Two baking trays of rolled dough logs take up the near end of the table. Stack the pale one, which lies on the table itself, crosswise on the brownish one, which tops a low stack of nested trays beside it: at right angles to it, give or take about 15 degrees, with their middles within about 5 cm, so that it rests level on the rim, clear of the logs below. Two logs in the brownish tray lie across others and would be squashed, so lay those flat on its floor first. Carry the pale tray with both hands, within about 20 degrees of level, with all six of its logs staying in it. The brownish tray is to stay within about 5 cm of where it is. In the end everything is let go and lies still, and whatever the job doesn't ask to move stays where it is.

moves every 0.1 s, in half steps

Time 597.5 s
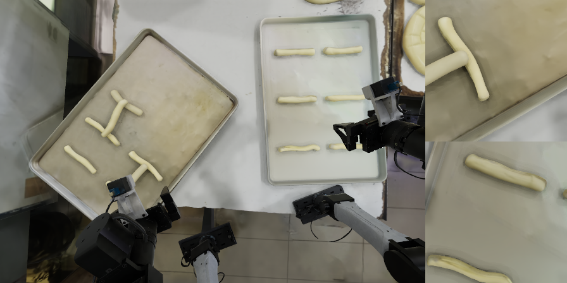C587 R591629275485592537593500536095 L462627225481589542592501540095

R520510505502502501500 L492508500496508501500
R540520511506506501500 L484516502490518502500
R575534521513510503489 L468532504483534506490
R598534529524510504489 L460542506477548508490
R612536538530508505485 L454548505473562509486
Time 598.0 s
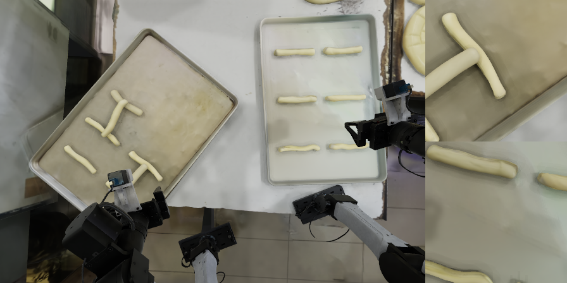C587 R603637276489592538596501527084 L457632225484592536595505529086

R613536548536504504491 L452548506471572509491
R613538557538500503487 L450546504470578512487
R613536559540500503491 L451544504470582512491
R618532562540500503486 L452546499468582512487
R621536565539500501491 L450546496466582512492
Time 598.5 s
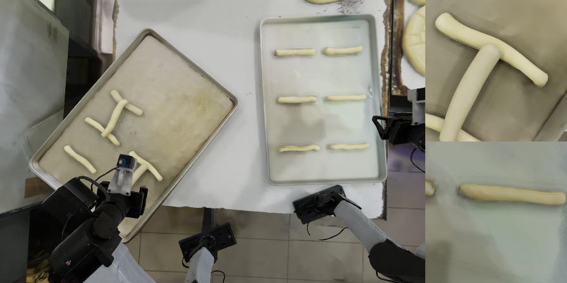C587 R633650282492584553599501512061 L445645228492597521597512480064

R621540565539500501487 L451544494467574510490
R622540563539502499491 L452538491469568510493
R620534559539502499488 L464528488475556508493
R615530558536504497492 L474518488481544505500
R591518550533502498492 L486506487486528503500
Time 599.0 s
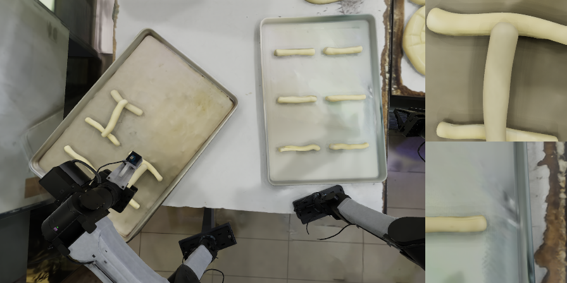C587 R658663289496575566600503503043 L437654228492599509583512445054

R568508541528500497500 L495498489492516500500
R536494530522496497500 L501496487493508498500
R515486521516494496500 L503496489495504497500
R504486516512494499500 L504496491
R500488510510494500500 L504498491497500495500
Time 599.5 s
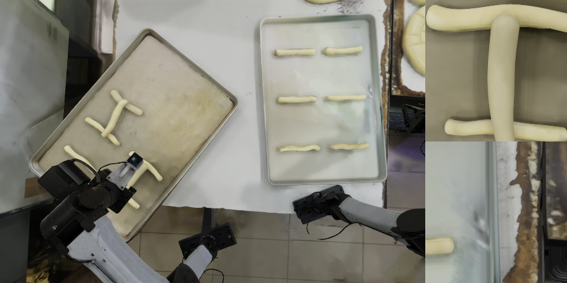C587 R665664293498570571600501502040 L437653228490599507579512440054

R500492508508494500500 L504498491
R499494506506496501500 L504500493
R499496504 L505502497
L504500501
hold
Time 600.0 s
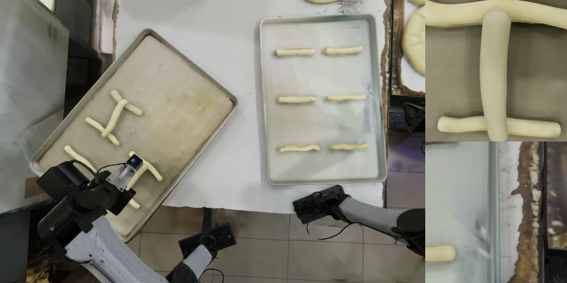C587 R665663294497568573600501504040 L437653226492600506580510441054

hold
hold
hold
hold
L496522501500500498500
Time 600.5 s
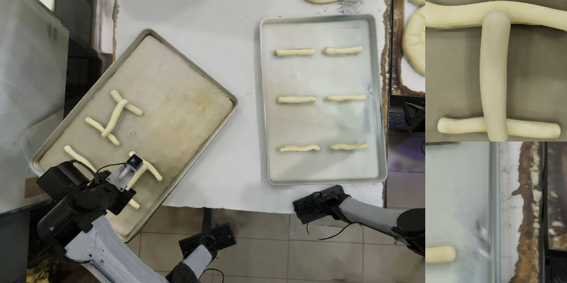C587 R665663294496568574600501504040 L437653227493600506580510441054

L490546502495502495500
L482590502491502490500
L475624500486502487500
L478630501489502490500
L479616505495502497500
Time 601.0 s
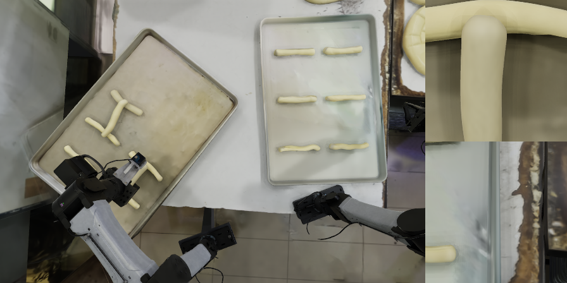C587 R665663294496568574600501504040 L435670226501600498580498440054

L483584508
L483562508503502505500
L485538508503500505500
L491524504
L494516499
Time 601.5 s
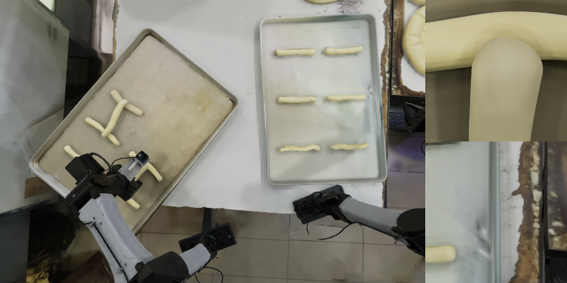C587 R665663294496568574600501504040 L434681227500600499580499440054

L499512496
L501512494
L502512491
L502510491
L501506494
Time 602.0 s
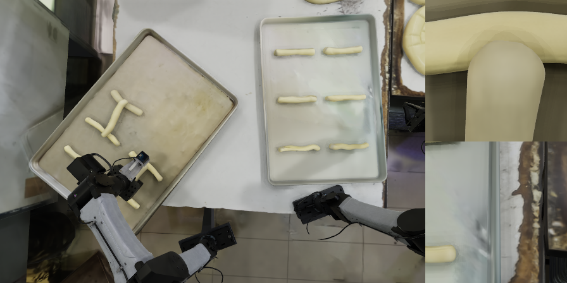C587 R665663294496568574600501504040 L434682227500600499580499440054

L500502498500500500464
L498498499500500502465
L498498499500500502481
L500498498500500500494
L500498498500500500494
L500498498500500500494
L500476498500500500504
L500454498
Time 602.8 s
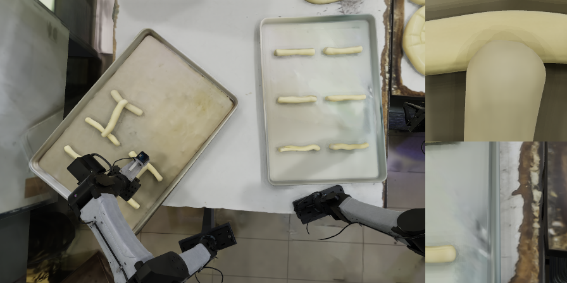C587 R665663294496568574600501504040 L434682227501600499580499440024

L500438498
L500426500
L506446499
L509466494
L511480493
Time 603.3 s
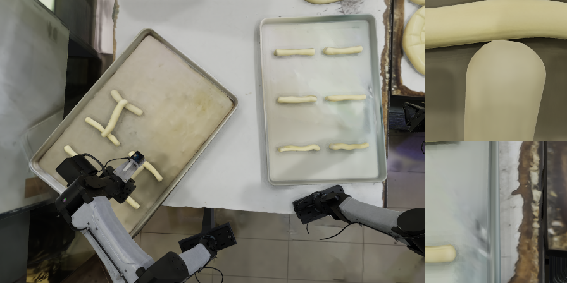C587 R665663294497568574600501504040 L433674227500600499580499440024

L507482496
L504482499
L502482501
L500484502
L500488502
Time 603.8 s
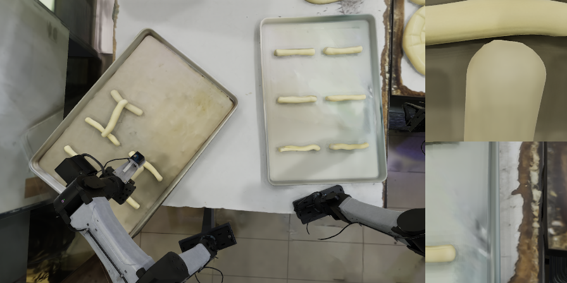C587 R665663294497568574600501504040 L433673226501600498580498440024

L500492502
L500494502
L500494502
L500494502
L500496502
L500496502
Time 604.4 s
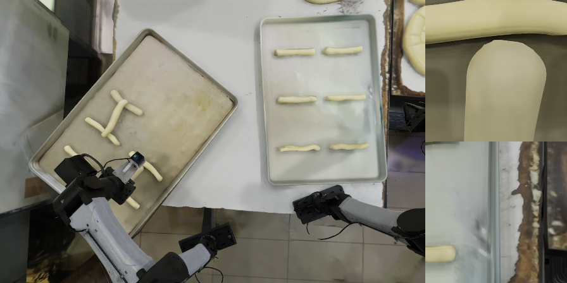C587 R665663294497568574600501504040 L433673226501600498580498440024

hold
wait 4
L511500518
L524500537
L544500571
L565504595
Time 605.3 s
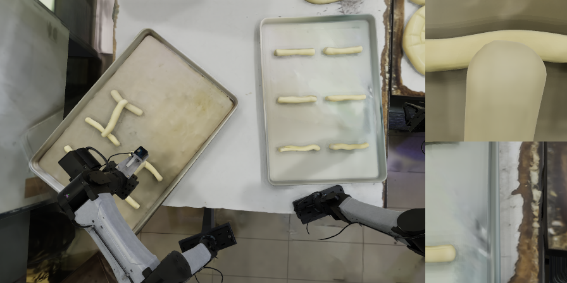C587 R665663294497568574600501504040 L437669234498600501578503438024

L577512611497496497500
L580526614492492494500
L579534610490488492500
L578532608490488494500
L564546585490486494500
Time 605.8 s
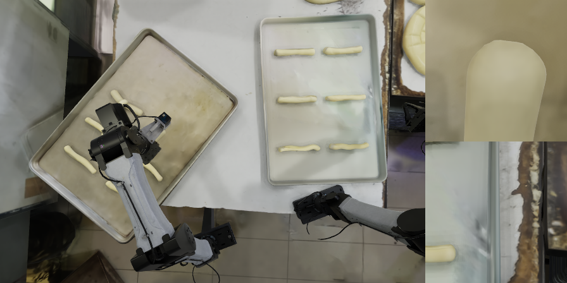C587 R665663294497568574600501504040 L452669257497600504576504436024

L551558564488488495500
L528584530486488495500
L511602512488488495500
L500600502491490496500
L497592505495494497500
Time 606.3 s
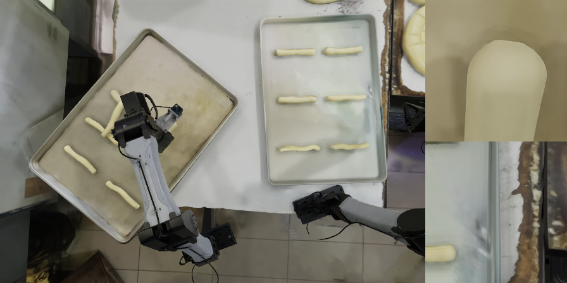C587 R665663294497568574600501504040 L460680264499600499578500438024

L495562512
L495548512
L496536507
L499534502496496499500
L500536498493496498500
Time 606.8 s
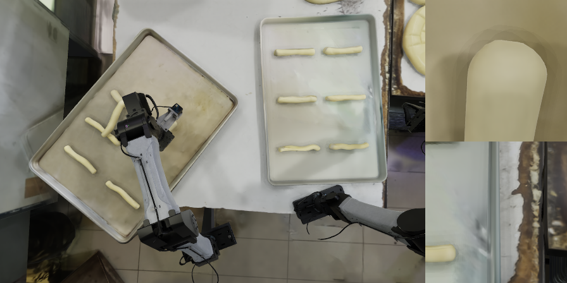C587 R665663294497568574600501504040 L459682266498600501578502438024

L500536498493496498500
L500534498493496498518
L501528496493498498518
L500514498498498499512
L500504498
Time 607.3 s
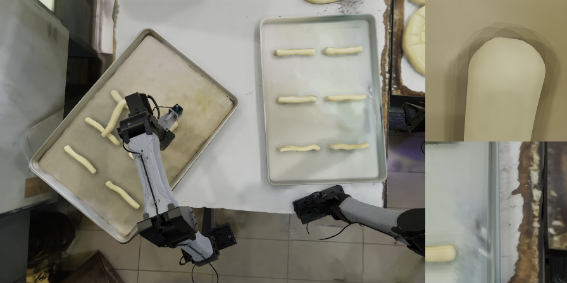C587 R665663294497568574600501504040 L459686266500600499579500439041

hold
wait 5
L500476498
L500454498
L500412500510496500500
L500376502520494497500
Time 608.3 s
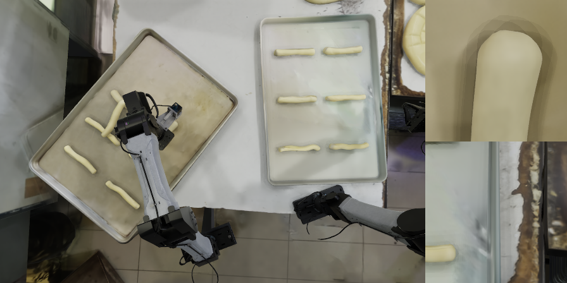C587 R665663294497568574600501504040 L459682266499600500580500440041

L487368497533488494505
L472360495543486491505
L429374497550484492505
L398402503551486491500
L371432513551488491500
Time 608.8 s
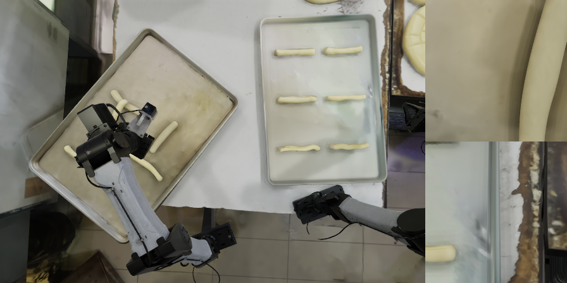C587 R665663294497568574600501504040 L445663263503597523588508453047

L363448519554492493500
L369456528554498495505
L378472532550500496505
L407478533542504496500
L433476531536506497500
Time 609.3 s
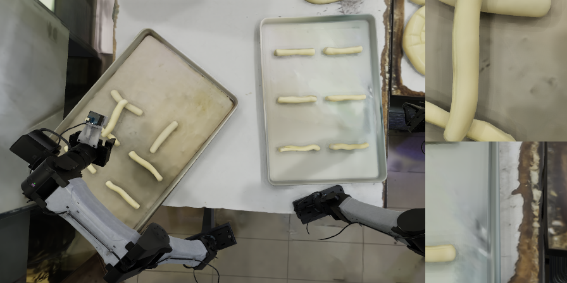C587 R665663294497568574600501504040 L418660263503588547593515467051

L470472528527508502500
L492472525519510503500
L501474522513510503500
L503478520511508503500
L502480516509508504500
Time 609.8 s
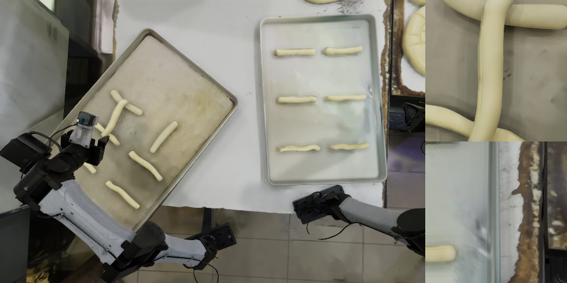C587 R665663294497568574600501504040 L415658265504585553593517467051

L503486514507508502500
L501488512507506502500
L500492510505504503500
L503498503
hold
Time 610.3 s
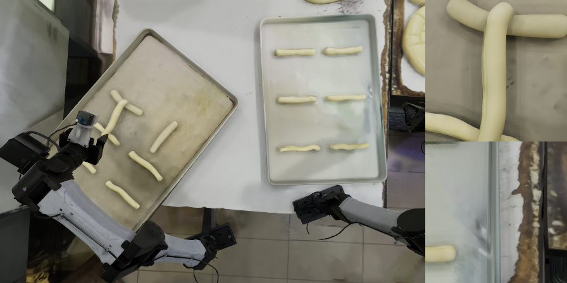C587 R665663294497568574600501504040 L415656266504583556592519465051

hold
L499520515
L500538527
L501572547
L504598565
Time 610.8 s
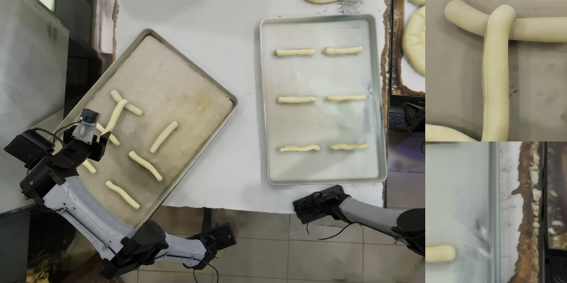C587 R665663294497568574600501504040 L415662270505583556591519464051

L501606572
L494600567498494500500
L488572552499492502500
L485550539499490504500
L485524522501490506500
